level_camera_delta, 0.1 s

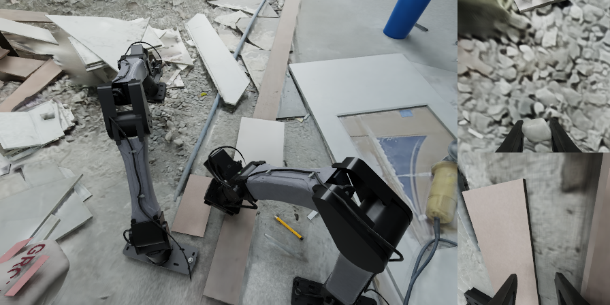R -45 689 320, -37 91 19, 87 41 -27, 42. L -280 659 741, 4 92 39, 100 0 -9, 29. Camera 709, -1 80 59, 100 1 0

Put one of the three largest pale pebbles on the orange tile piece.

R498468492499495505501 L500505502500499500475
